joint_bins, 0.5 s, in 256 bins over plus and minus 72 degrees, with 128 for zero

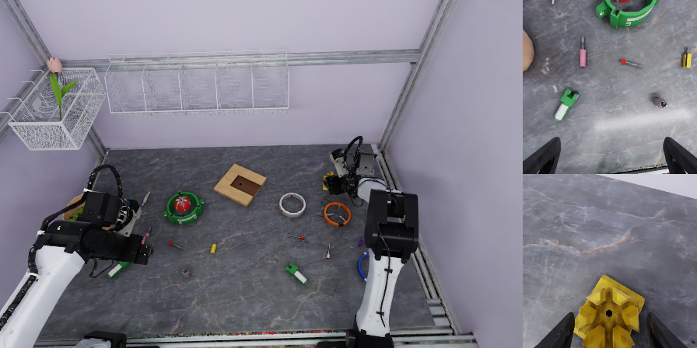R joints -9 126 85 -7 -22 -22, 553 -336 29, 66 26 -71, 35 -94 -1, 67. L joints -7 64 60 -66 1 2, 235 269 163, 33 -6 -94, -16 -99 1, 93. Camera -106 -60 888, 63 -1 -78, -2 -100 -1

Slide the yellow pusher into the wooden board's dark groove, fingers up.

128 128 128 128 128 128 184 128 128 128 128 128 128 255
